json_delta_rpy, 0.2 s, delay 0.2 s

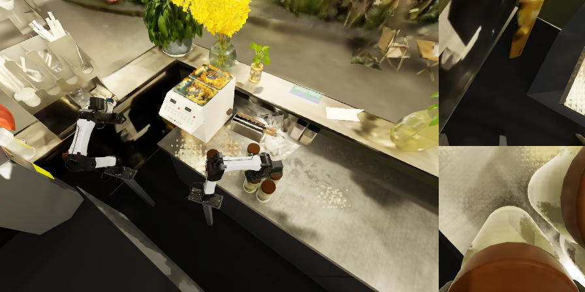R 159 -567 164, 17 13 -98, 56 -83 -1, 82. L 238 349 282, 59 5 -80, 15 -99 5, 94. Camera -357 -505 1226, 52 16 -84, 29 -96 0

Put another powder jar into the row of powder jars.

{"right": {"position": {"x": -0.4, "y": -0.3, "z": -0.8}, "rotation": {"roll": 0.2, "pitch": 0.1, "yaw": 0.0}, "grip": 1.00}, "left": {"grip": 1.00}}
